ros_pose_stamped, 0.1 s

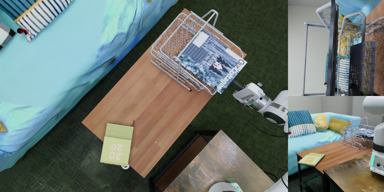R 347 -447 114, 99 13 -2, -2 -1 -100, 16. Camera 456 31 1168, 12 -10 -99, -70 -71 -1
pose: {position: {x: 0.3466, y: -0.4475, z: 0.1139}, orientation: {x: -0.539, y: 0.471, z: -0.463, w: 0.523}}
gripper: {position: 0.0157}

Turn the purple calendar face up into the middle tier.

pose: {position: {x: 0.3704, y: -0.4512, z: 0.1168}, orientation: {x: -0.532, y: 0.481, z: -0.467, w: 0.517}}
gripper: {position: 0.0000}
